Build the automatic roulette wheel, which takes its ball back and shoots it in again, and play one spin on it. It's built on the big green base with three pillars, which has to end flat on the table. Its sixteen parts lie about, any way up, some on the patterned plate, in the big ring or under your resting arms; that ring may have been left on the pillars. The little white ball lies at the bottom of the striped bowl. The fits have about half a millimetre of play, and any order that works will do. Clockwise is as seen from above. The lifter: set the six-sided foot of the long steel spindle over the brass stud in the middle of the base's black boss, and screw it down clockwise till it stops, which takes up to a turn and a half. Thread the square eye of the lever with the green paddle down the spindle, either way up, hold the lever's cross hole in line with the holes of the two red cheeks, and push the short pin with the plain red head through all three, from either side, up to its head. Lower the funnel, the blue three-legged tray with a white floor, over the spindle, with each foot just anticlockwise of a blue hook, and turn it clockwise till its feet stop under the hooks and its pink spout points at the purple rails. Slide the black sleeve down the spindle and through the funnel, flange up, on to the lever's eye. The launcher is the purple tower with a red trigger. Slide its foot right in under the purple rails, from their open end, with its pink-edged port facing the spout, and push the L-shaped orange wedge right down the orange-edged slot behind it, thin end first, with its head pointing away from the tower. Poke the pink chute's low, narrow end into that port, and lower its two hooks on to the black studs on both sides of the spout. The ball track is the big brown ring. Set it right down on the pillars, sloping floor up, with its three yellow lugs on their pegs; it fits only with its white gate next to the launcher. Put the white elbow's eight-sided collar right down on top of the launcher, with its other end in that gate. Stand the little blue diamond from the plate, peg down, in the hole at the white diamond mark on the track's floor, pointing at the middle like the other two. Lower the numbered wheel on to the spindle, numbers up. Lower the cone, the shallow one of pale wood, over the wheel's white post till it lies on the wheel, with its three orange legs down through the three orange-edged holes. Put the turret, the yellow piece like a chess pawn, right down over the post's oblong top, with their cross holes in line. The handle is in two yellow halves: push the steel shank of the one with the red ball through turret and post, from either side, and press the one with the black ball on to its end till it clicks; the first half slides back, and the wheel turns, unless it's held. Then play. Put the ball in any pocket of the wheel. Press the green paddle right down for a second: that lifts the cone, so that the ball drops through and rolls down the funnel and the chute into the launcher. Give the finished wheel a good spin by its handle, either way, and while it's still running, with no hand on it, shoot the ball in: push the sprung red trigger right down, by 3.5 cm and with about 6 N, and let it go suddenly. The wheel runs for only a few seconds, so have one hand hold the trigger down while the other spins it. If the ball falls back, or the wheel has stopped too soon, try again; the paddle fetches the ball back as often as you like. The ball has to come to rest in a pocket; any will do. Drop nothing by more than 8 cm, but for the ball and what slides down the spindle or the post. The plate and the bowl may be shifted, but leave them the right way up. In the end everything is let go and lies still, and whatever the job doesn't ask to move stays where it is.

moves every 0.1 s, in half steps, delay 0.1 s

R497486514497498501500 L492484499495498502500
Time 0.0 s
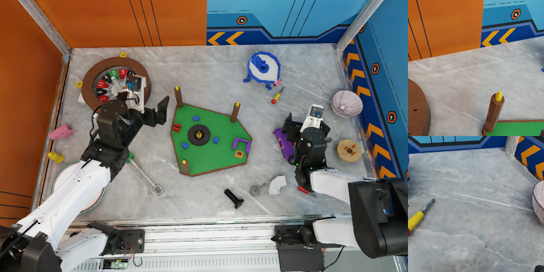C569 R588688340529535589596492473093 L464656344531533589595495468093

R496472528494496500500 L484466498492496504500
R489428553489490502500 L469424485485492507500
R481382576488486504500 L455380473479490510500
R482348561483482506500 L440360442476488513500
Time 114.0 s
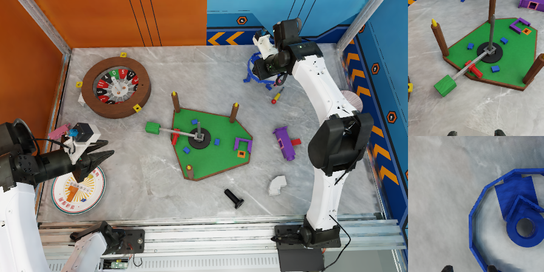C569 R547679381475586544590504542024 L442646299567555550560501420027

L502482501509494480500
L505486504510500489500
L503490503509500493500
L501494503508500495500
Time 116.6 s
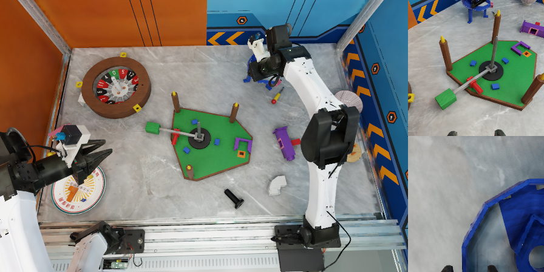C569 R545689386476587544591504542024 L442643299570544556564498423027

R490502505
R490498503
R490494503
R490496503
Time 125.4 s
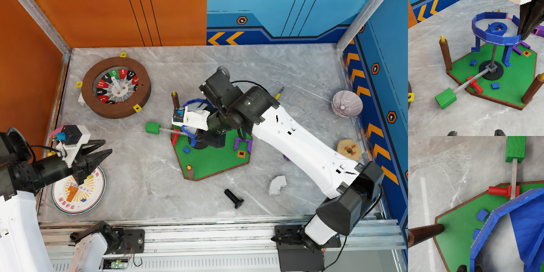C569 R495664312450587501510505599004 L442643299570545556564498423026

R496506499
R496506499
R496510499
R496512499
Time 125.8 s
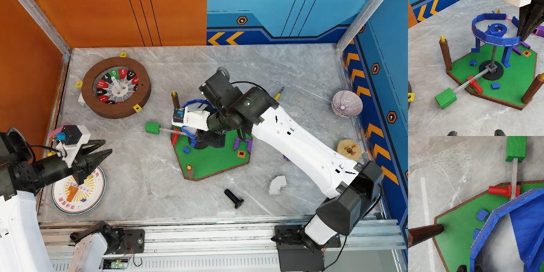C569 R495664312450587501510505599004 L442643299570545556564498423026

R496512499
R496512499
R496510499
R496508499
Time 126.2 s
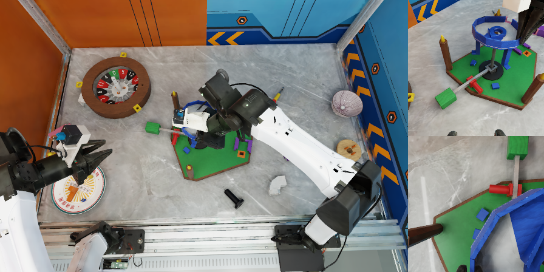C569 R495666311450587501510505599004 L442643299570545556564498423026

R496504501
hold
hold
hold
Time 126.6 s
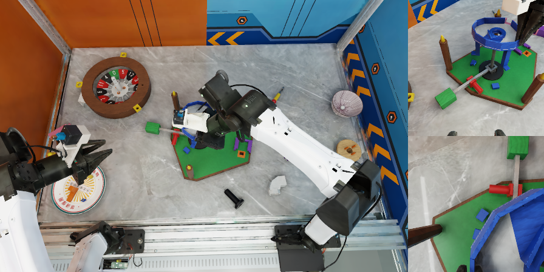C569 R495667312450587501510505599004 L442643299570545556564498423026

hold
hold
hold
hold
hold
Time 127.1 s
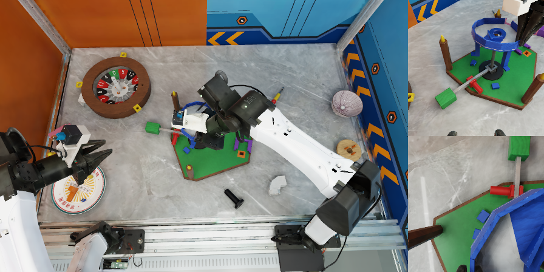C569 R494667311450587501510505599004 L442643299570545556564498423026

R501510503
R503520503
R503538503
R501548503
R501550504
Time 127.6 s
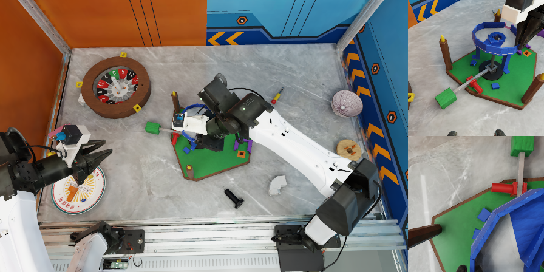C569 R495671311451587500510505599004 L442643299570545556564498423026

R497544508
R495528509506500502500
R495524509506500502500
R495524507
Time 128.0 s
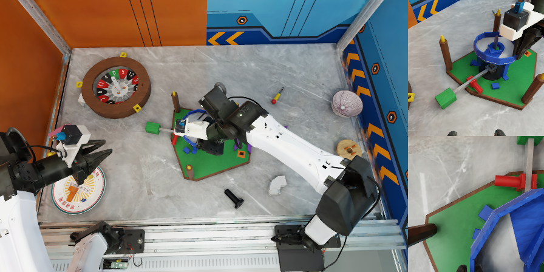C569 R495679310451587500509505599004 L442643299570545556564498423026

R498528506
R499524504
R498520506
R498520506
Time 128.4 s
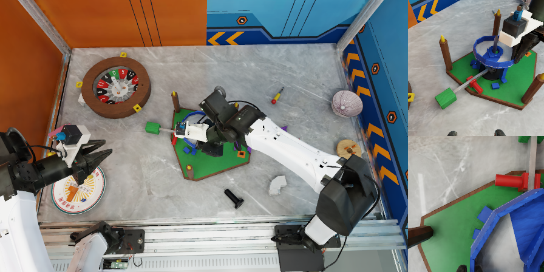C569 R495682310450587501509505599004 L442643299570545556564498423026

R500522506
R500522506
R500520506
R501518504
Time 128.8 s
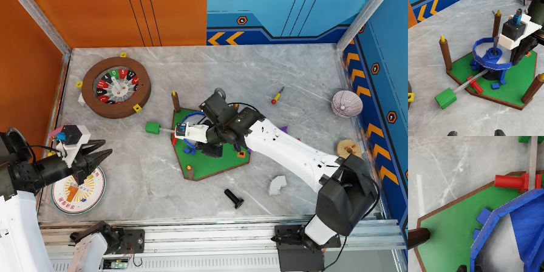C569 R495684311450586501509504600004 L442643299570545556564498423026

R502518505
R503516503
R503516503
R503516503
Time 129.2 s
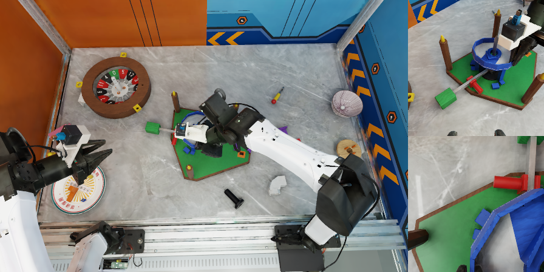C569 R494684311449586502509503600004 L442643299570545556564498423026

R503516503
R504516501
R504514501
R502512501
R502510501
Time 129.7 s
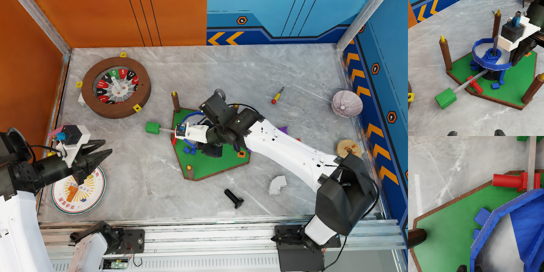C569 R495685311450587502509503600004 L442643299570545556564498423026

R500504500
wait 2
R497500501500506500500
R493500502500514500500
R490500503500520500500
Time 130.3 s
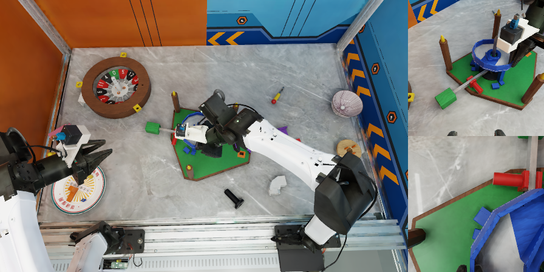C569 R495686311450587502510503599004 L442643299570545556564498423026

R490500505500524500500
R488498504500526500500
R488492504502528501500
R492492504502522501500
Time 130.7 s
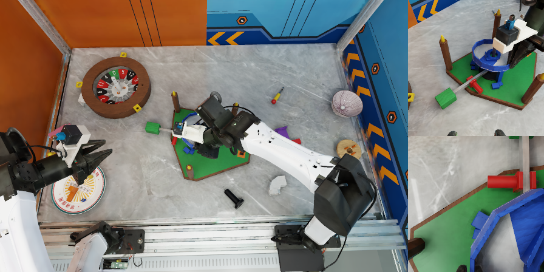C569 R493686312452587506519503598004 L442643299570545556564498423026

R495492502502516501500
R496492501501510503500
R496492501501508503500
R496492501501508503500
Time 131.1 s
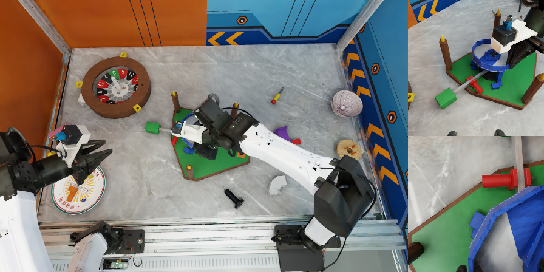C569 R493686312453588509524503597004 L442643299570545556564498423026

R496492501501506503500
R496492501501506504500
R496492501501506504500
R496492501501506504500
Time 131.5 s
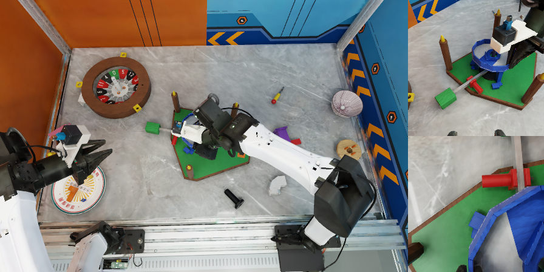C569 R493686312453588509525503597004 L442643299570545556564498423026

R498492499503500503500
R501492498503494503500
R503492497503488503500
R506492496503484503500
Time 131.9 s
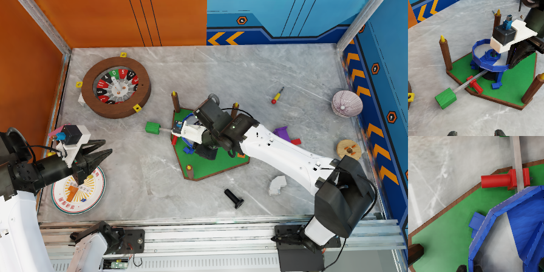C569 R493686312453588510526503597004 L442643299570545556564498423026

R506492496503484503500
R506492494501486503500
R505492493501488503500
R505492493499490502500
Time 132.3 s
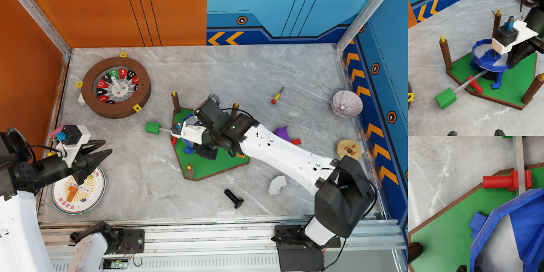C569 R493686312453588510522501597004 L442643299570545556564498423026

R505492493499490502500
R505492493499490502500
R503492492499492502500
R503492492499494502500
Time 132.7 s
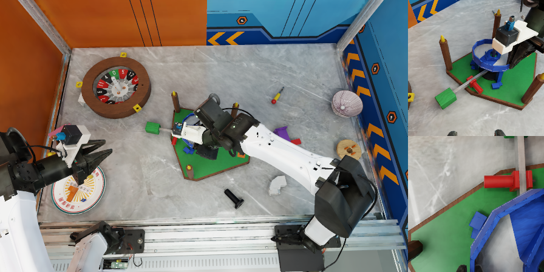C569 R493686312452587509520501598004 L442643299570545556564498423026

R500492494
R500494494
R499494496
R499494497
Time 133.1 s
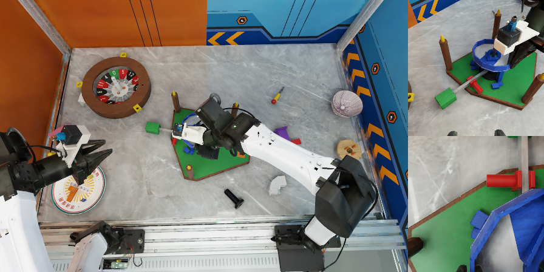C569 R493686311452588508518501598004 L442643299570545556564498423026

R499494497
R499494497
R499494497
R499494497
R498494499
hold
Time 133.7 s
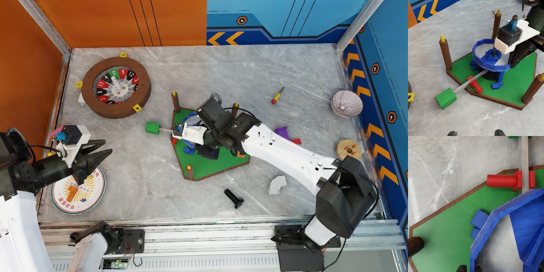C569 R493685311452587508518501598004 L442643299570545556564498423026

hold
hold
R497498501500508500500
R494498504499514502500
R492500505500518500500
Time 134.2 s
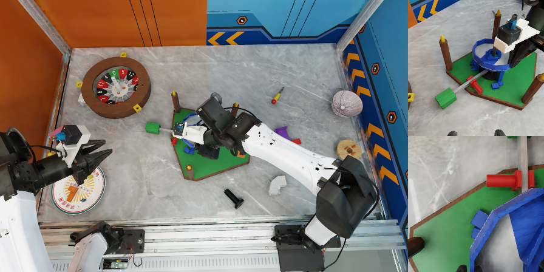C569 R494685311452587508519502598004 L442643299570545556564498423026

R487498506502522501500
R487498506504516499500
R487498506504514501500
R489496507503512503500
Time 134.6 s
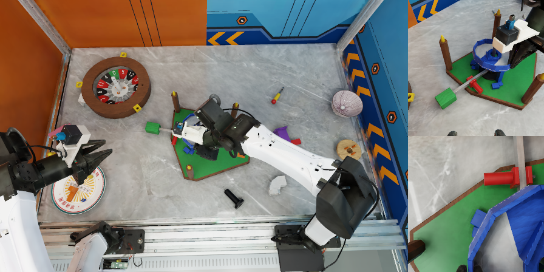C569 R493686311453588509524503597004 L442643299570545556564498423026

R489496507503510503500
R489496507503510503500
R489496507503510503500
R491496507503510503500
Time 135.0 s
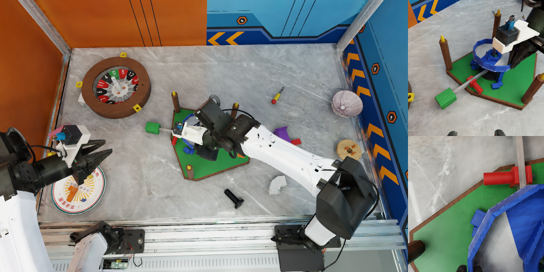C569 R493686311453588510525502597004 L442643299570545556564498423026

R491494507503508503500
R491494507503506503500
R491496507
R491494507
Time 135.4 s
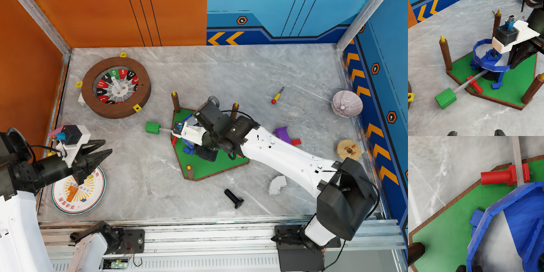C569 R493686311454588512528502596005 L442643299570545556564498423026

R491496507503500503507
R491494507
R495496509501492503500
R498498510499484502500
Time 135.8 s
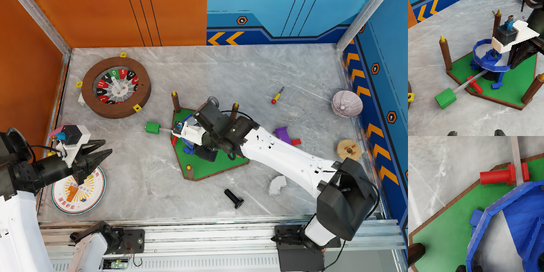C569 R493686311454588512530502595005 L442643299570545556564498423026

R498496510499484502500
R497496508499484502500
R494498504499484502500
R496498505500484500500
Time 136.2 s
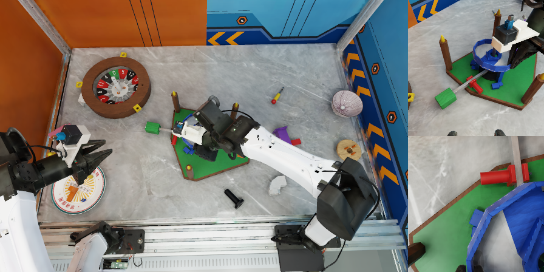C569 R493686311454588511529503596005 L442643299570545556564498423026

R495498507500486500500
R495498507500486500500
R494498504502486501500
R494500504502490501500
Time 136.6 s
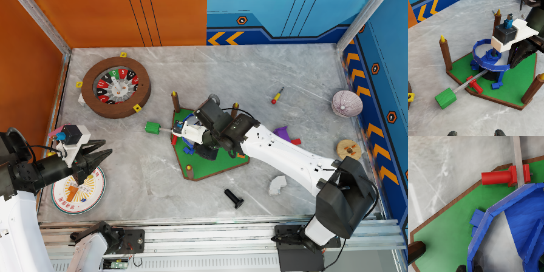C569 R493685311453588509526504596005 L442643299570545556564498423026

R497500501502492501500
hold
hold
R500500500503496499514
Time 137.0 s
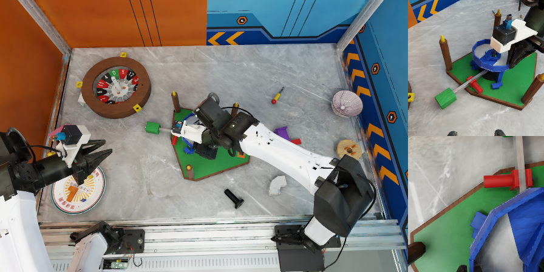C569 R493685312453588508524504597004 L442643299570545556564498423026

R499500502503498499506
R506506500
R522524493495504490500
R526528488494504487500
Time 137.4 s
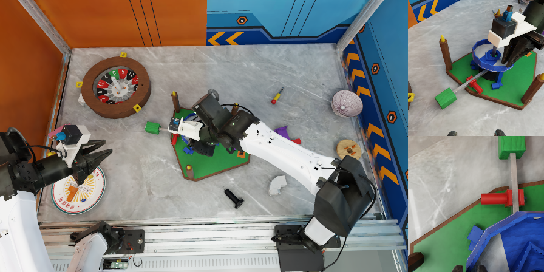C569 R489682313448585510521501598010 L442643299570545556564498423026

R524528487494504487500
R524528487494504487500
R525526490493504489500
R525526490493504489500
R523526489493504489500
R521526489494504487500
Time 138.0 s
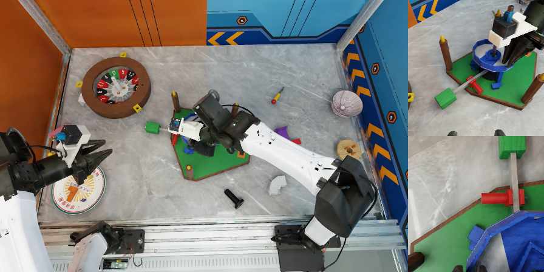C569 R489682313447584510521501598010 L442643299570545556564498423026

R521526489494504487500
R521526489494504487500
R521526490493504489500
R521526490491504488500
R521526490491504488495
R521526489492502486495
R521526490494504487495
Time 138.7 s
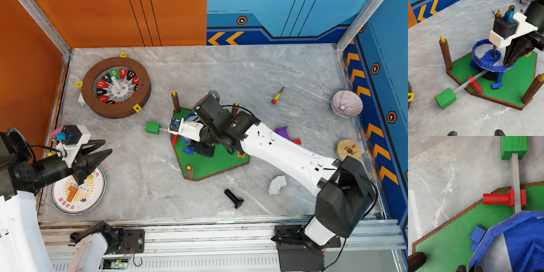C569 R489682313447584509520502598004 L442643299570545556564498423026

R522526493494504487500
R522526493494504487500
R520526492493502489500
R519524490493502489500
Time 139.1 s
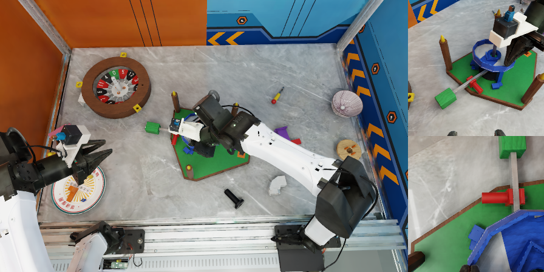C569 R490682313447584510521501598000 L442643299570545556564498423026

R519526490493502489507
R519524490493502489500
R519524490493502489500
R519524490493502489500
R519526490493502489500
R519524490493502489500
R519524490493502489500
R519526490493502489500
R519526490493502489500
R522498497496502492527
R525470503500502494527
R546458497497502486515
R549434499500500487500
R529432508506500496500
